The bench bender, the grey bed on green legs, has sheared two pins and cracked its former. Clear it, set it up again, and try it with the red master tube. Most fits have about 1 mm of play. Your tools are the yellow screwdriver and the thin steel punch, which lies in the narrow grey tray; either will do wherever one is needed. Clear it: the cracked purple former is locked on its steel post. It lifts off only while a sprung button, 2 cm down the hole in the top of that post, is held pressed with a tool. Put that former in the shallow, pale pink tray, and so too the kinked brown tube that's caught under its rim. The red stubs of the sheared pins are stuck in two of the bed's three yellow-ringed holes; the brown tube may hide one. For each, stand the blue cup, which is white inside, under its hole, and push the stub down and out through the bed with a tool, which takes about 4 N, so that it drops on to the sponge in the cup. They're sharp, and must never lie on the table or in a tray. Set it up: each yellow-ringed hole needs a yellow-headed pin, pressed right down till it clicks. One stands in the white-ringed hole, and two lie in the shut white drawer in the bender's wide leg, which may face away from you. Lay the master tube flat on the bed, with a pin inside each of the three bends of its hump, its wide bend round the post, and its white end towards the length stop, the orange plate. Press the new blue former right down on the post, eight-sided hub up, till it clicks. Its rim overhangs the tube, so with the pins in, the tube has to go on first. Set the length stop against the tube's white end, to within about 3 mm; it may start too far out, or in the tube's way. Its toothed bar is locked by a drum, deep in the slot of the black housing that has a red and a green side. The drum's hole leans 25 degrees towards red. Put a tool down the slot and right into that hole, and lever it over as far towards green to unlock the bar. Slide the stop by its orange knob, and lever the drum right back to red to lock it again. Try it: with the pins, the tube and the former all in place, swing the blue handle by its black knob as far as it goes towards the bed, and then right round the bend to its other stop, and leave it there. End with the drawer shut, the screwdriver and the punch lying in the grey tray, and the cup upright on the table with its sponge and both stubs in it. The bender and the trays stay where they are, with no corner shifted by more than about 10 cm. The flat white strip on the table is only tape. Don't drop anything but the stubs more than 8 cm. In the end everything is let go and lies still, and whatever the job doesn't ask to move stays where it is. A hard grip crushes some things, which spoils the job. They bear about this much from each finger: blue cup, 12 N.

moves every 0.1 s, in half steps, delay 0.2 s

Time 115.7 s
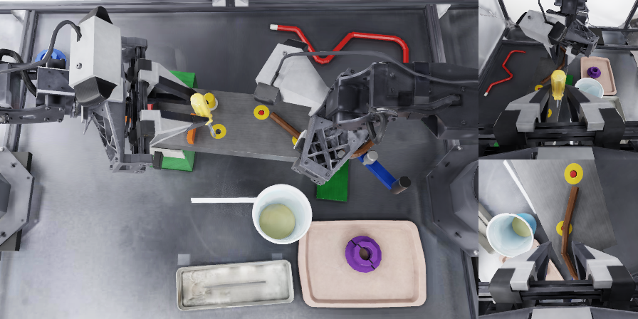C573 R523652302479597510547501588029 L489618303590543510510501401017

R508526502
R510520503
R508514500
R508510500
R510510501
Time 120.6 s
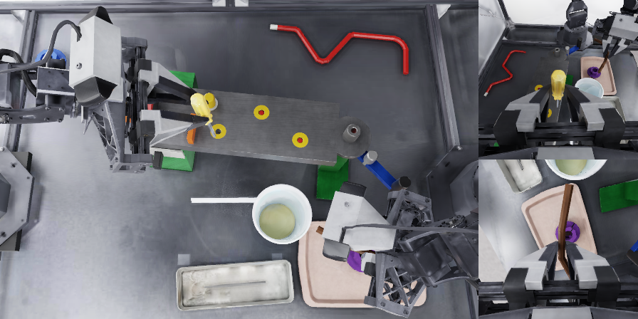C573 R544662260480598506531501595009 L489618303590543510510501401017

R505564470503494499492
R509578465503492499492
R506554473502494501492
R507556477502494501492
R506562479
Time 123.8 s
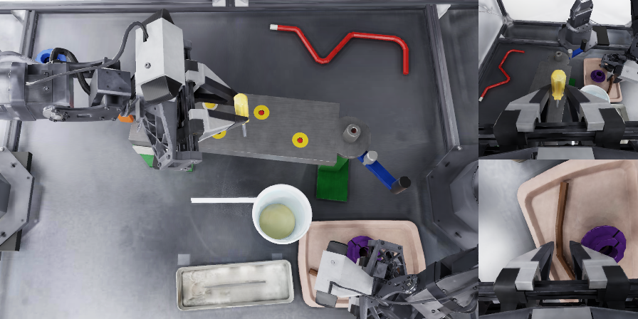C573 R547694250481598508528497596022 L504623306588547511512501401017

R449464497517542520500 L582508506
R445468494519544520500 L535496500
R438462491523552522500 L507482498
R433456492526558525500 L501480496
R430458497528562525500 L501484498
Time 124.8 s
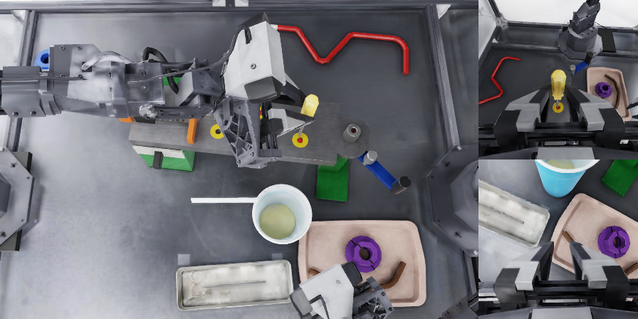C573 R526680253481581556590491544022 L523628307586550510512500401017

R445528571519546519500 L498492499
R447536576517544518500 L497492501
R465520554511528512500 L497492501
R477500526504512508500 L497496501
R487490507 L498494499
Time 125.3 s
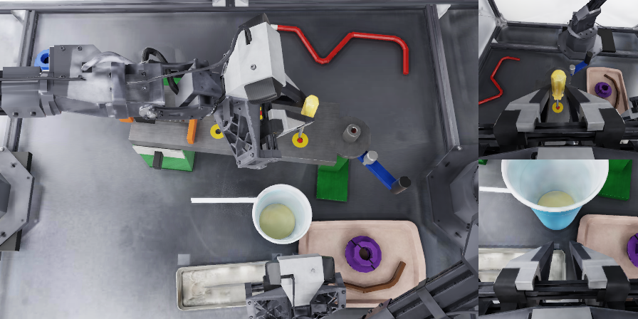C573 R516688267495569572600499508022 L523628307586550510512500401017

R491488501 L500496500
R491488501
R491488501
R492488500
R493490502
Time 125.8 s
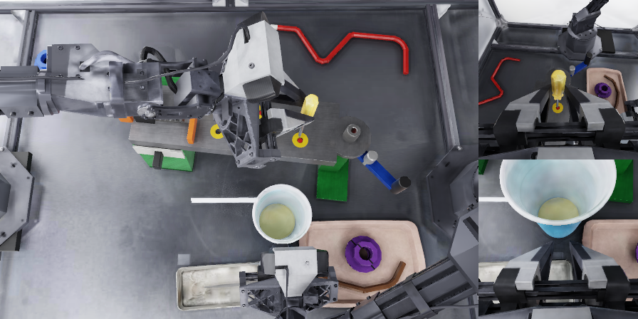C573 R515688269496568573600500505022 L523627307586550510512500401017

R497494501
R498494499
R497494501
R499496502
hold
R500496500
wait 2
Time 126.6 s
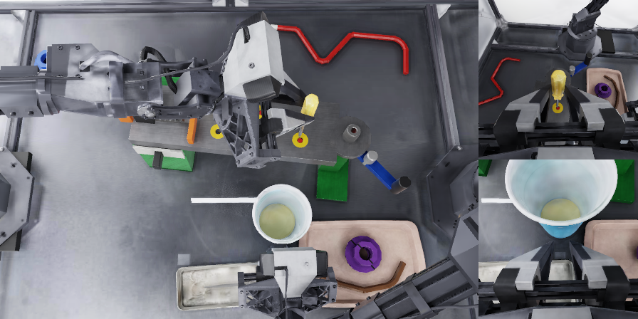C573 R514687269496568573600501505022 L523627307586549510512500401017

hold
hold
R500498500500500500536
R501500503501502498536
R500500500500500500522
hold
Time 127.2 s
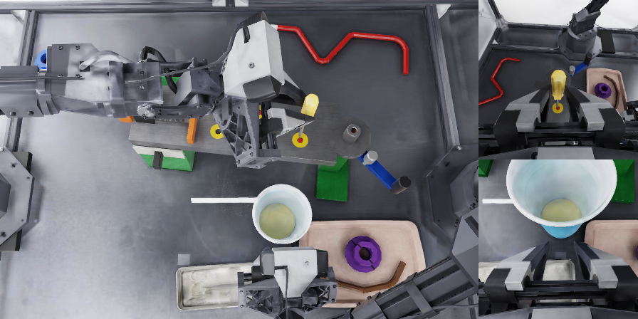C573 R514687269495568573600501505045 L523627307586549510512500401017

hold
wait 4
R502510515
R501518532
R504520543
R506518550
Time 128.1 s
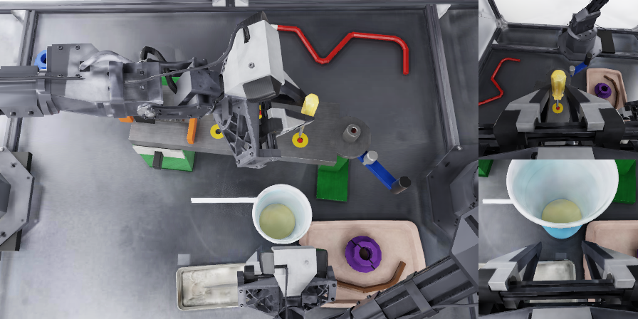C573 R513688270495568573600502505057 L523627307586549510512500401017

R510512549
R511506547
R511502545
R512502548
R512502548
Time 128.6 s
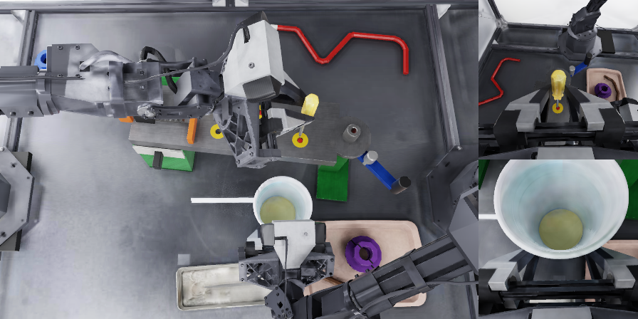C573 R514690279495568573600502505057 L523627307586549510512500401017

R514504548
R512504548
R514504548
R514504544
R513504540
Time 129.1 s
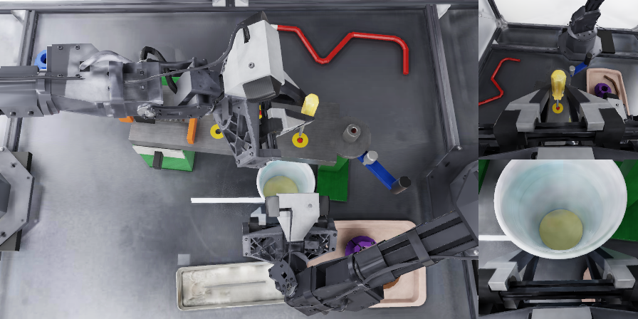C573 R515690289495568573600503504057 L523627307586549510512500401017

R511504531
R511504520
R510506516
R508506515
R509506519
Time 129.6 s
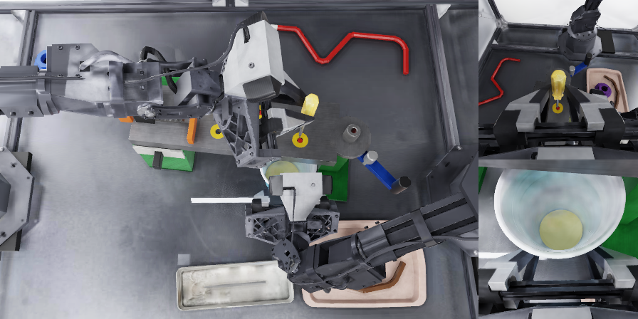C573 R516690296495568573600504504057 L523627307586549510512500401017

R510504522
R510506522
R510506516
R508504509
R507506504
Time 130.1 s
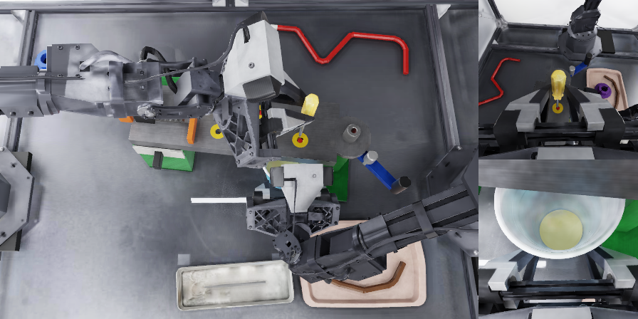C573 R517690299495568573600504504057 L523627307586549510512500401017

R508506502
R508506502
R506504502
R506504502
R504504501
R504504501
hold
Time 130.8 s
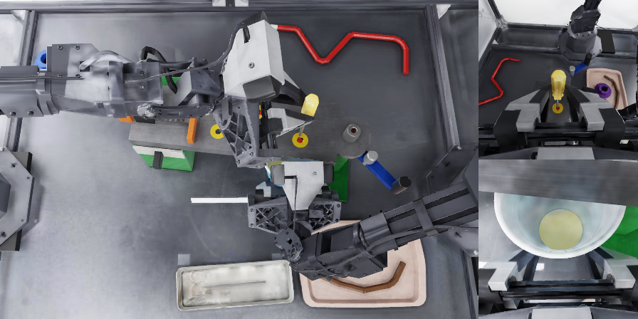C573 R517690300495568573600503505057 L523627307586549510512500401017

R502504501
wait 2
L500496500499498496490
L502496501498498493490
hold
L497504501
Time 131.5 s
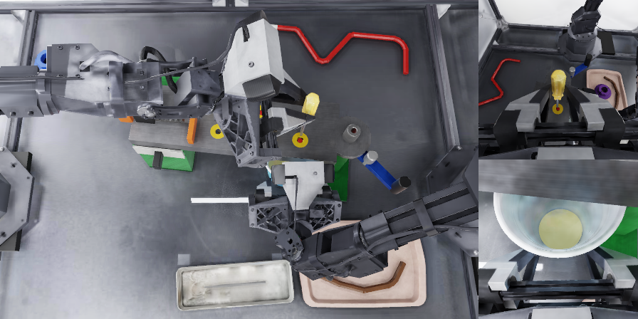C573 R518690300495568573600502505057 L524626308587548511512500401017

L494506498
L494508498
L496504501
hold
L497496501
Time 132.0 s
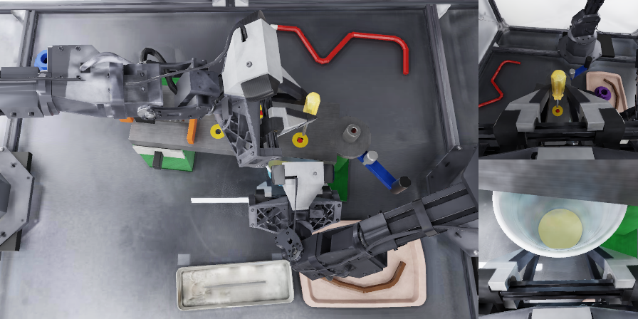C573 R518690300495568573600502505057 L524626308588547511512499401017

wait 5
L501504503
L503512499499500502490
L503516499
L504520499499500504490
L506522500
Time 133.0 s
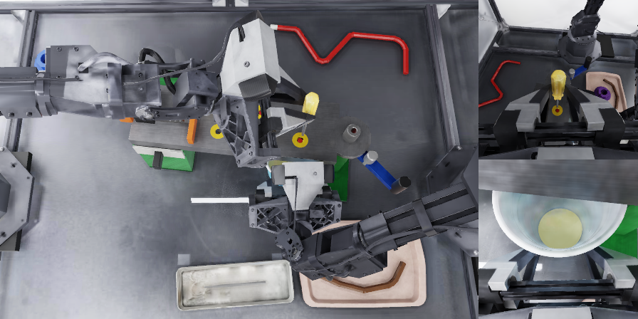C573 R518690300495568573600502505057 L523626307588547511513499401017

L506526500500500506490
L508532500500500506490
L510538503500500508490
L510540501500502508490
L510538503500500508490
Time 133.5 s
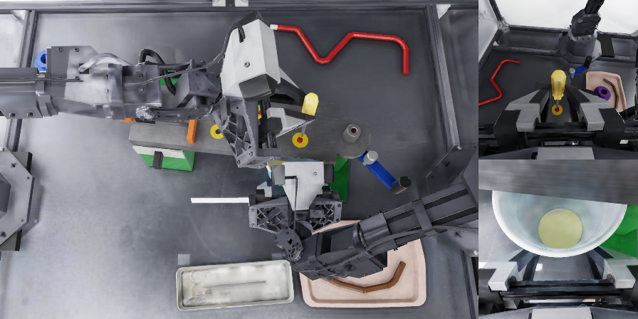C573 R518690300495568573600502505057 L523627308588547511513499401017

L510538501501500509490
L510538503501500509490
L508538500500502506490
L508538502
L508538502
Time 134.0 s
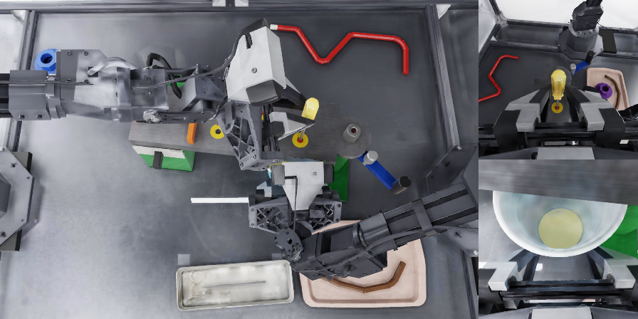C573 R518690300495568573600502505057 L524631308586549511513498401017

L505542504
L506548502502500507490
L506550502502500507490
L504548501501500509490
L504548501501500511490
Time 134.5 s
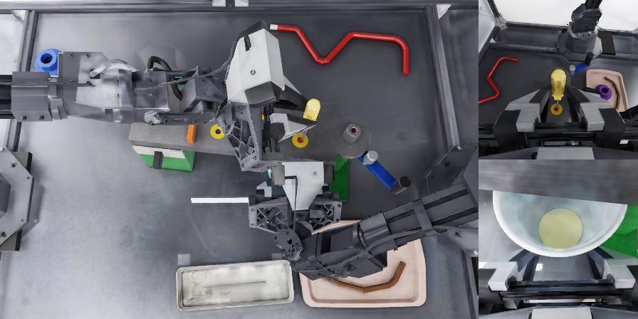C573 R518690300495568573600502505057 L524631307588547510513498401017

L504548501501500511490
L504548501501502511490
L502550501501502511490
L504548501501500511490
L501546503499500510490
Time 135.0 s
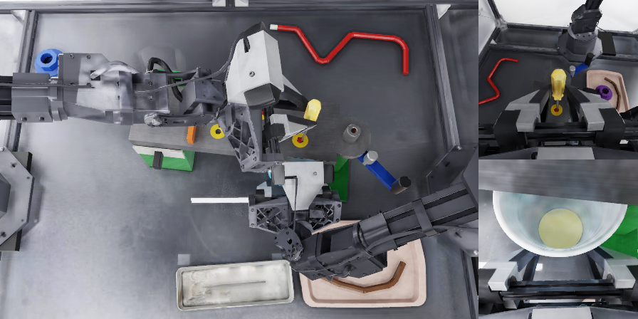C573 R518690300495568573600502505057 L525631307588547510512499401017

L502550501498500512490
L503548503501500511490
L502544501501500511490
L503520499
L502506501
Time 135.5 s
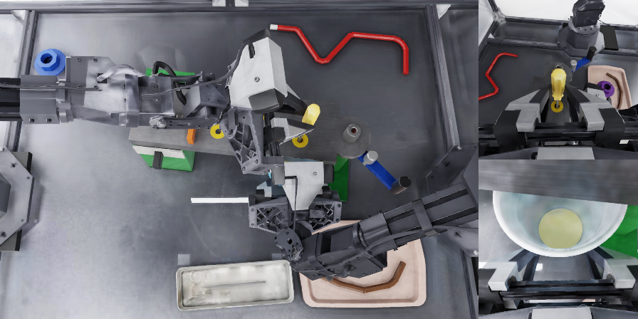C573 R518690300495568573600502505057 L525636308586550510513499401017

hold
hold
hold
R488502511510500501500 L500472500
R478504523520500502500 L502442501
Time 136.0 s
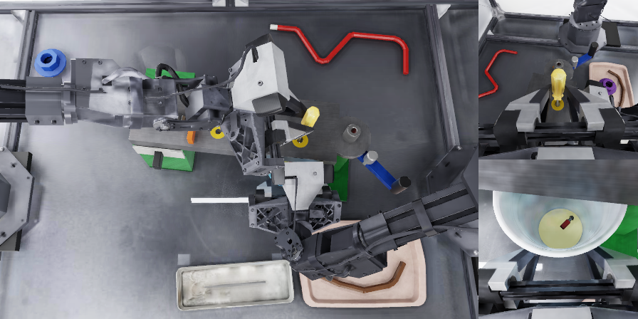C573 R518690300495568573600502505057 L525637308585551511513499401017

R470504530527500502500 L502418501
R465502531529500503500 L501400498
R469500532526502504500 L474420517501496490490
R472500529522502503500 L451442531500494487490
R478498525520500504500 L441460541500490485490
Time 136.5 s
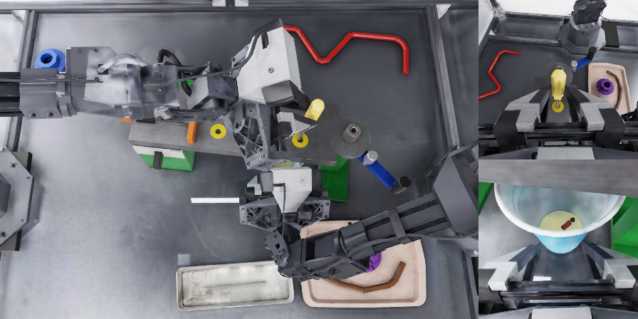C573 R513691304495556583600501506057 L525631308583554511513500401017

R485498516513500504500 L455476536501492490490
R486498510510500503500 L462478528500494492490
R488498513510502503500 L464482522500494492490
R488498513510502503500 L466482523502494492490
R490498512508502502500 L469480520502496492490
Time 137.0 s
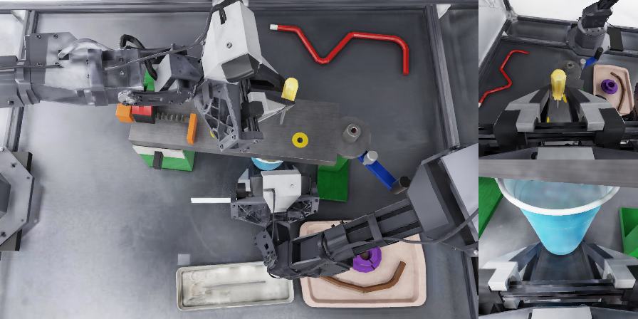C573 R510691308494546589600502506057 L516628313585551514518499402017

R493496510506502502500 L473480519500496494490
R493498508 L478480516502496494490
R494498506506500502500 L479482512502496494490
R492496506505500504500 L479480512500496492490
R492498504506500502500 L481482515500496492490
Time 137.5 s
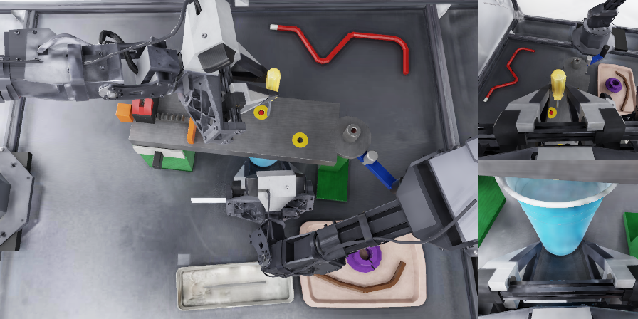C573 R508691310494542591600501506057 L511628317585549517520499402017

R494498505 L483482516500496494490
R497498503 L487484509
R496496505 L492482504
R497498503 L495482503
R497496503 L495482503
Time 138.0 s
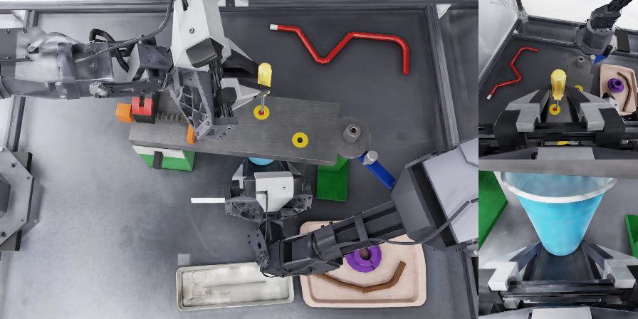C573 R507691311494539592600501506057 L509627318586548518522498402017

L495484503
L495484503
L497488503
L497490503
L499496504
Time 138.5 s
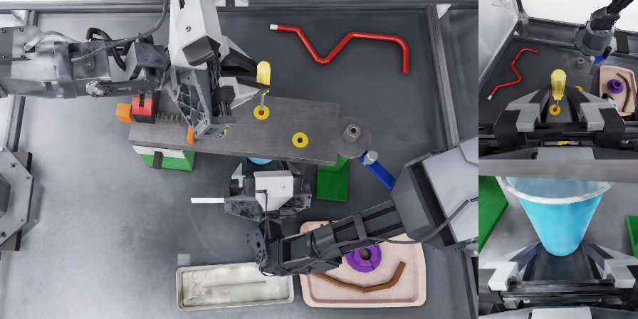C573 R507691311494539592600502506057 L508626318586547519522498403017

hold
hold
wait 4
L499504502503500499490
L499508502
L499508502
